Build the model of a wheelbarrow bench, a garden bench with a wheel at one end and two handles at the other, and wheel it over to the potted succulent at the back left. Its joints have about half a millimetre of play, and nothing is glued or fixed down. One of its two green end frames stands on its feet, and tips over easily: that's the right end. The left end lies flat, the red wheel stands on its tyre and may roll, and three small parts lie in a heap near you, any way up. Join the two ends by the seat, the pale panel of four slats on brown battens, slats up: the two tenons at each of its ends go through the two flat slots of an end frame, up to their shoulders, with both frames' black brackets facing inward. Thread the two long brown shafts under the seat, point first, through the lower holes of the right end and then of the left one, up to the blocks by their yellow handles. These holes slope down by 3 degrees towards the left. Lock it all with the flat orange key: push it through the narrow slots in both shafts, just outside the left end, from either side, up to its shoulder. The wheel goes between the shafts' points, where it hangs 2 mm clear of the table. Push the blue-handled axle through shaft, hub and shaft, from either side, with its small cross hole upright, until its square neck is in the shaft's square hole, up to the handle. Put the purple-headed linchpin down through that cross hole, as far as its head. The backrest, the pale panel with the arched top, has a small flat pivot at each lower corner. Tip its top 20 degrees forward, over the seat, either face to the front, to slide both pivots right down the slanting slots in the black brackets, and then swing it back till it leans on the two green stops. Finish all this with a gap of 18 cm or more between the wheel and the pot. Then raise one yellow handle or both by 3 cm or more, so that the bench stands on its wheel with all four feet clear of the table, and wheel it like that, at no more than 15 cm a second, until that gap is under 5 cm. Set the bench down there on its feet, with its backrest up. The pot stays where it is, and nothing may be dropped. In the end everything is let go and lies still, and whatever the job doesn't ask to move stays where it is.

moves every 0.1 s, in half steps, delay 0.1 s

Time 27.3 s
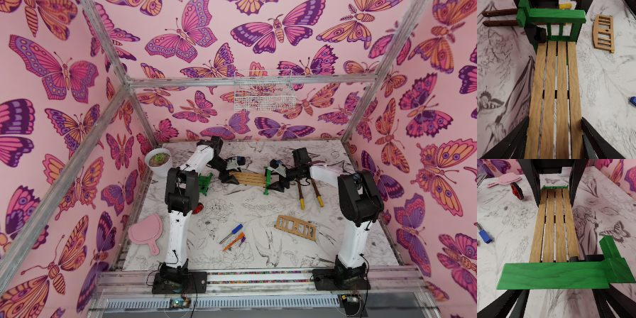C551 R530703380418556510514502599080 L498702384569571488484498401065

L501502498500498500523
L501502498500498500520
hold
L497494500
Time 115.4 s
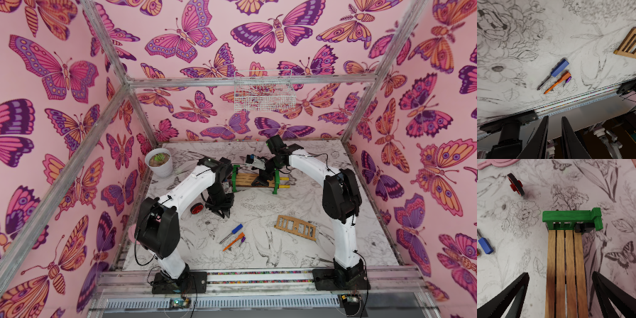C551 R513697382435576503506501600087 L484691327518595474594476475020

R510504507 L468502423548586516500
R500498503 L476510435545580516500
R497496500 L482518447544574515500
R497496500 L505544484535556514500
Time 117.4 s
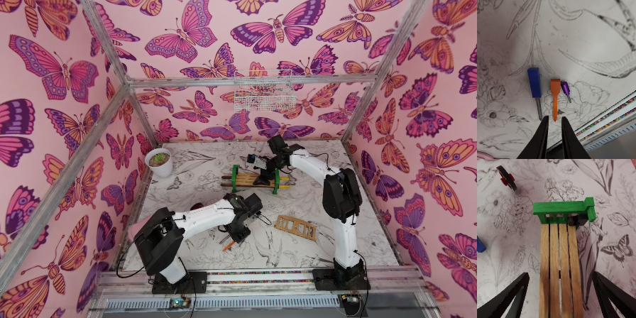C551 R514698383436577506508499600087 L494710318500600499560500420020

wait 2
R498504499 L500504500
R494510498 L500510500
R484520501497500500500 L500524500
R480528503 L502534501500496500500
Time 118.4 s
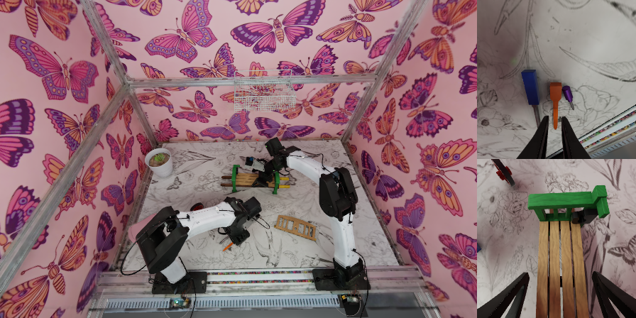C551 R512703383437578503506501600087 L494716318499600499560500420020

R478512506 L505526504
R481510506 L503524502
R481508506 L503522502
R480508507502504501500 L502522501
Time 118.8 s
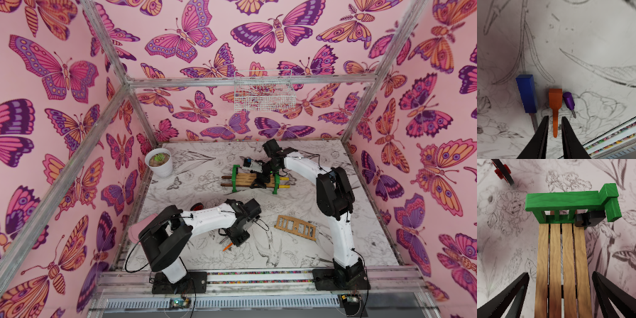C551 R510705383437578502506502600087 L494719318500600499560500420020

R482506507 L502518501
R487504508 L502512501
R491500506 L502508501
R492496507 L502506501
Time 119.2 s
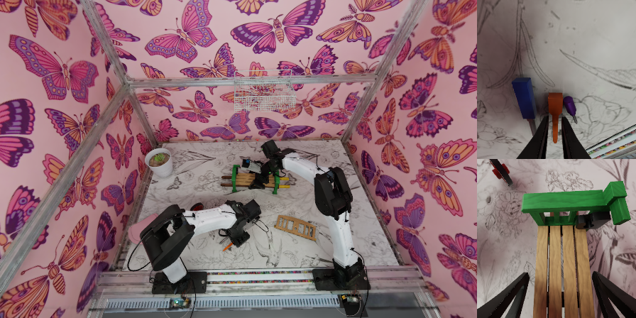C551 R509707383437578502506503600087 L494720318500600500560500420020

R492496507 L500506500
R492496507 L500506500
R494496505 L500506500
R495498504
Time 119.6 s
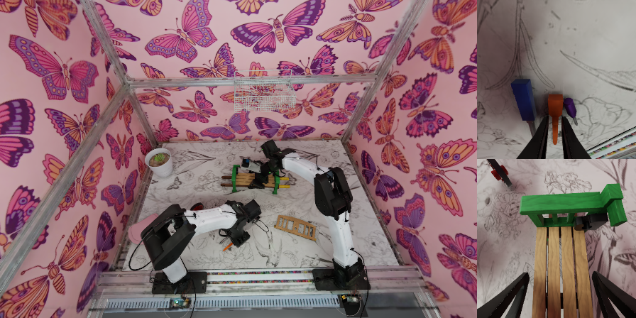C551 R509706384437577503507502600087 L494721318499600499561500421020

hold
hold
hold
hold
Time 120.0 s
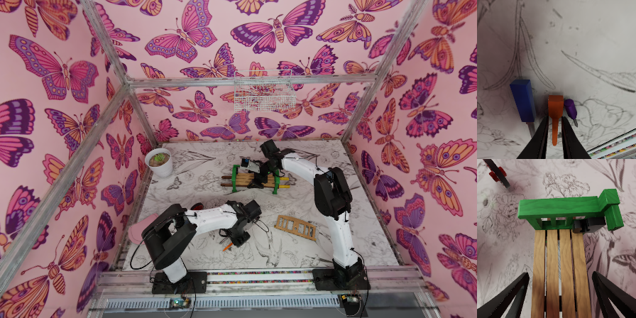C551 R508706384437577504508501600087 L494721318499600499561500421020

hold
R501500498498500499460 L500498500500500500480
R501500498498500499460 L500498500500500500480
R501500498498498499460 L500498500500500500493
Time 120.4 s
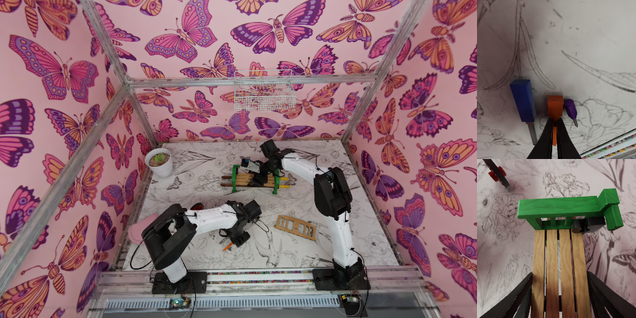C551 R508706384437577504508501600066 L494721318499600499561500421007

R501500498500498500460 L500498500500500500493
R501500498500498500460 L500498500500500500493
R501500498500500500460
L500488500
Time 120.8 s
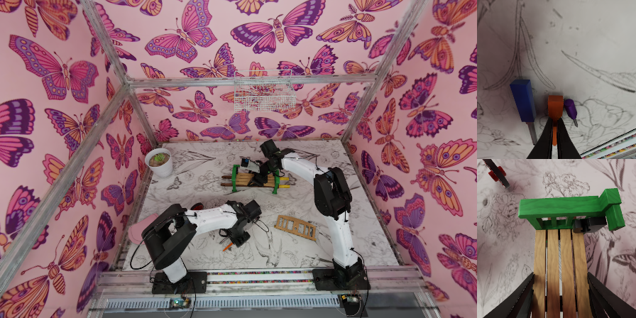C551 R508706384437578504508502600066 L494721318499600499561500421007

L500478500
L503456502500508500493
L508436506501516498493
L514436511502538497493
L516442512501558498493
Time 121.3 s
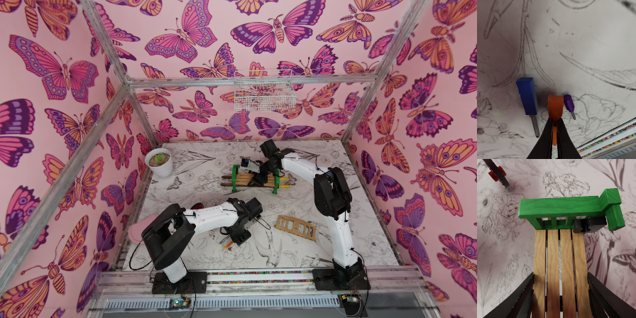C551 R508706384437578504508502600066 L496716319499600499558500418007

L519466514500580500493
L522484517500596500493
L524504518500604503493
L524512521499610504493
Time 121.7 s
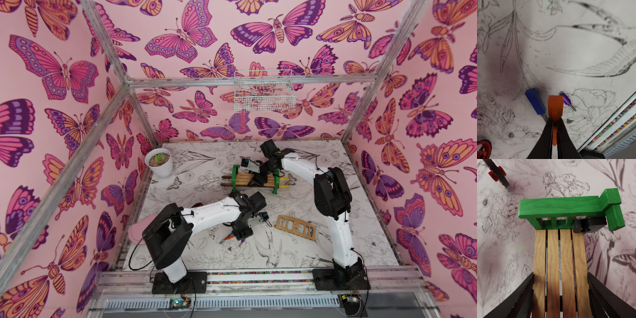C551 R508706384437578504508502600066 L499713322500600500522500402007

L529508524499612502493
L537506528500614497493
L535504526500614497493
L535508526500614497493
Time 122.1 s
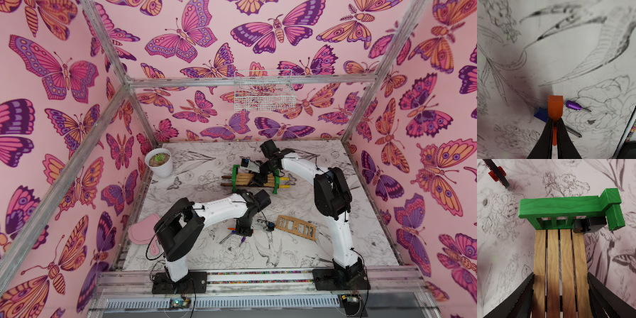C551 R508706384437577504508501600066 L504715326498600500471499404007

L538508526500614497493
L538508526500614497493
L536508525500606497493
L532508521500598497493
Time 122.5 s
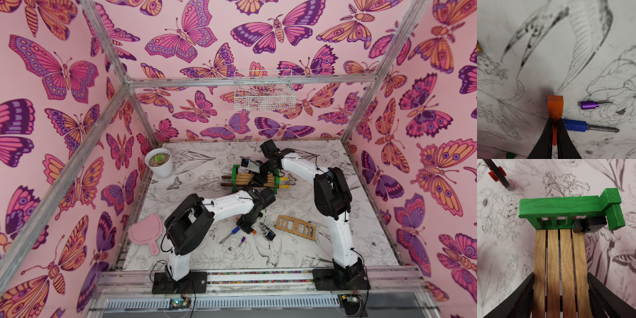C551 R508706384437577504508501600066 L509717330498600500427498432007

L524510515500576497493
L517512510500556497493
L512512507500536497493
L511512506500522497493
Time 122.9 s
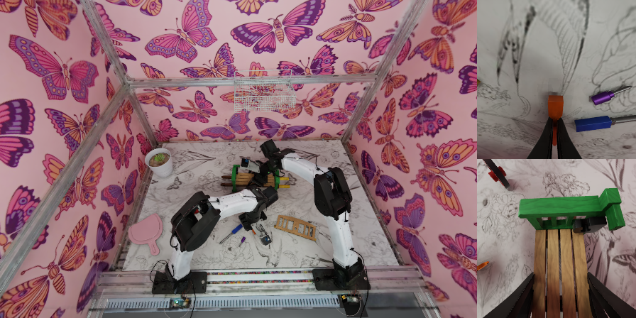C551 R508706384437577504508501600066 L511719331498600500410498457007

L509508504498512496493
L509508502497508498493
L506506499497506498493
L506504499
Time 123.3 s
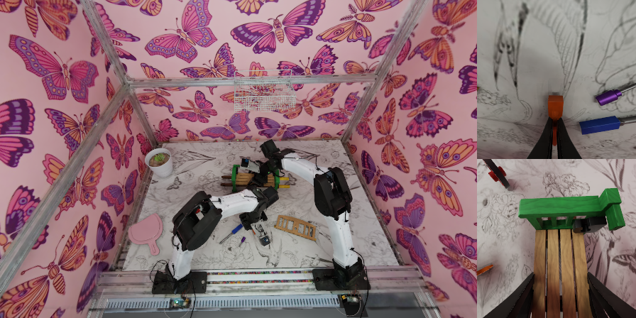C551 R508706384437577504508501600066 L511721332498600500408498460007

L506500499
L504500498
L504500498
L504500498
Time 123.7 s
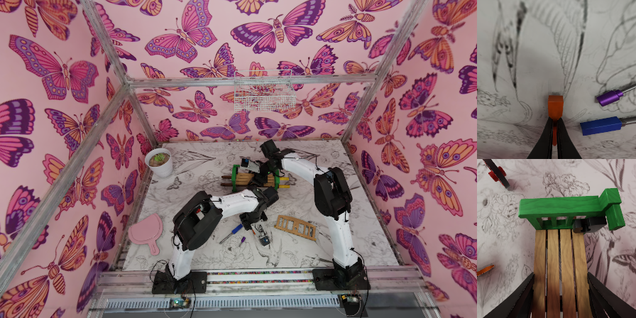C551 R508706384437577504508501600066 L511721332498600500408498461007

L504500498
L504500498
L504500498
L503500500
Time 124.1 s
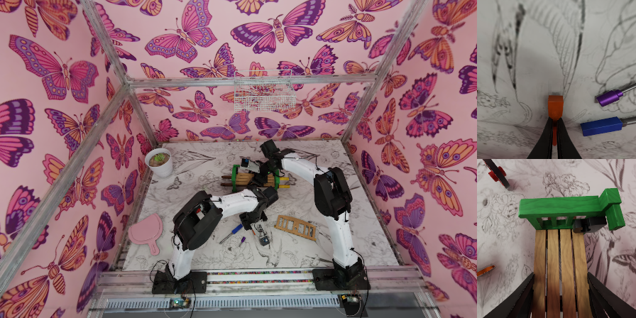C551 R508706384437577504508501600066 L511721332499600499408499462007

L503500500
hold
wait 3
L500500500502500501514
L500500500502500501514
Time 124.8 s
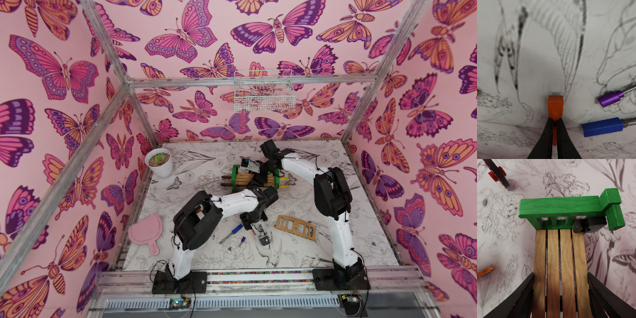C551 R508706384437577504508501600066 L512721332499600499408499462008

L500500500502500501511
hold
hold
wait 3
L499490502
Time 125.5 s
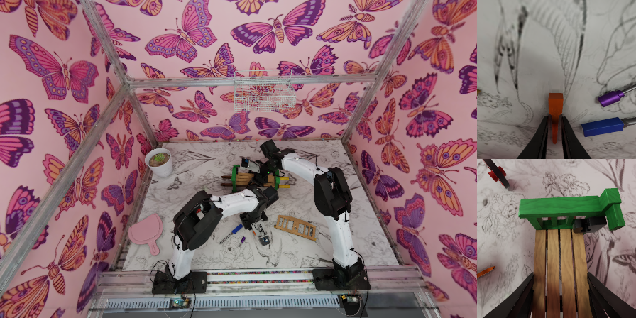C551 R508706384437577504508501600066 L512721332499600499408499462020

L499480502
L498462499500492500500
L496450492500486503500
L492450484502466507505
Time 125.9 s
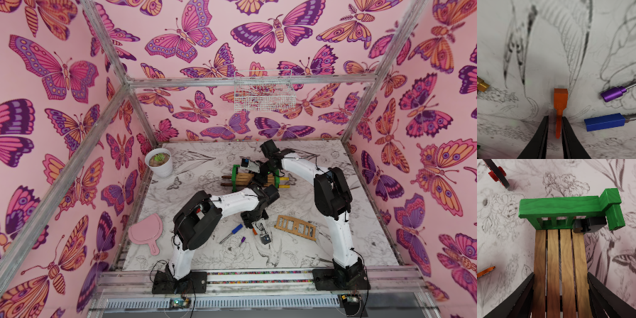C551 R508706384437577504508501600066 L513718333500600500408500460020

L492452481506448509505
L492462477510428510506
L493468480516414509500
L492474481520404507505
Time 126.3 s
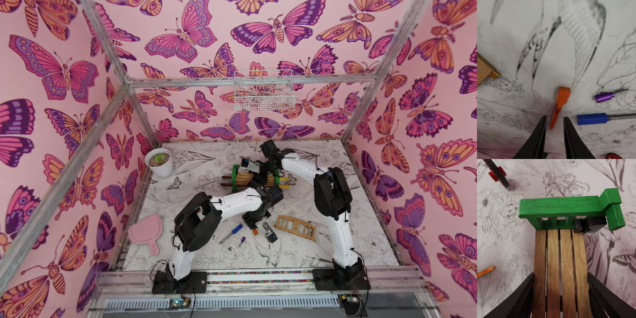C551 R508706384437577504508501600066 L514715331494600503423497436027

L492476484522400504500
L495476486526398502505
L497476488528396499500
L498478489530398497500
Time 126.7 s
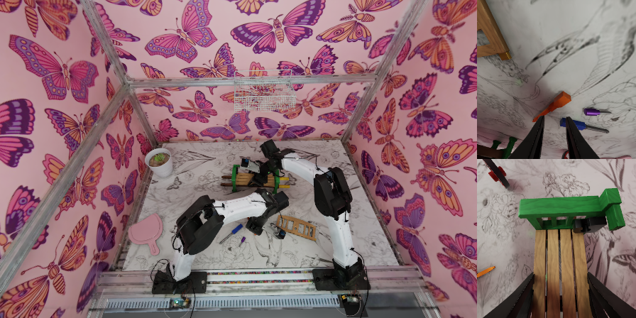C551 R508706384437577504508501600066 L514714328488599510459504409033

L496480489532398494500
L494482491533398492500
L494484491534398491500
L494484491537400488500
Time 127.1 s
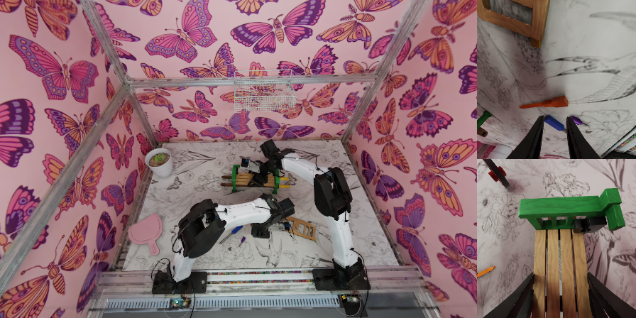C551 R508706384437577504508501600066 L515713326484597517505518402033

L496486492538400486500
L495488494540400483500
L495488494542402481500
L494490495543404480500
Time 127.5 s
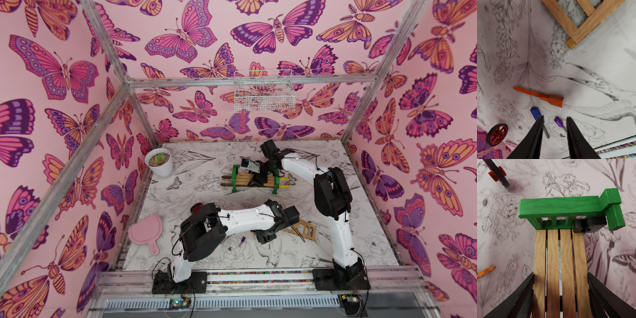C551 R508706384437577504508501600066 L517712324482595526549532419033

L492492494544404478500
L491494496545406476500
L489496494546406475500
L488496496547408470500
